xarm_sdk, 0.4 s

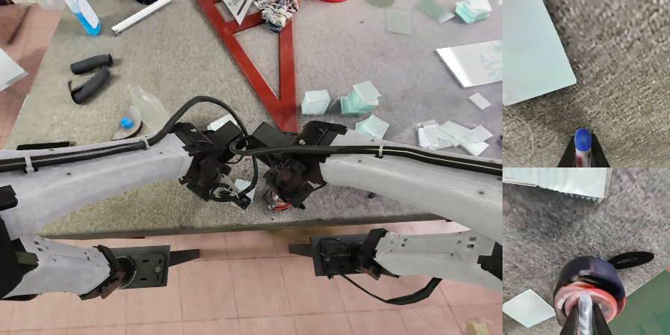R 167 -106 54, -1 0 -100, -77 -64 1, 12. L 201 75 17, 0 1 -100, -80 60 0, 10. Camera 45 -8 557, 36 -4 -93, -5 -100 2
right.set_servo_cartesian([167.1, -105.6, 54.3, 179.6, 0.6, -50.0])
right.set_gripper_position(107)
left.set_servo_cartesian([200.8, 74.8, 17.2, 179.9, 0.3, -126.5])
left.set_gripper_position(90)

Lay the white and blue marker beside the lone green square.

right.set_servo_cartesian([166.7, -106.7, 54.0, 179.6, 0.6, -49.9])
right.set_gripper_position(464)
left.set_gripper_position(456)
